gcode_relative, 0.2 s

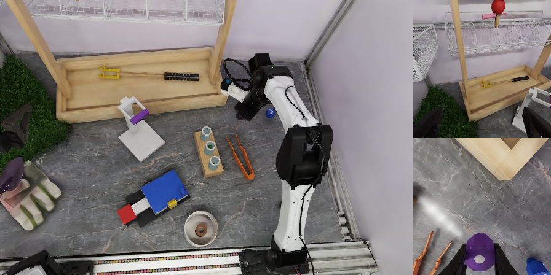R 472 -250 63, 11 14 -98, 76 -66 -1, 30. L 326 333 346, 95 -25 -17, -25 -97 -1, 90. Camera 5 -6 865, 42 -13 -90, -6 -99 11

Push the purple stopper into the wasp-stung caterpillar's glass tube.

T1 G91 G1 X-30.7 Y19.4 Z24.6 A0.0 B-0.5 C6.1 S19.7
T2 G91 G1 X0.0 Y0.0 Z0.0 A0.0 B0.0 C0.0 S90.3
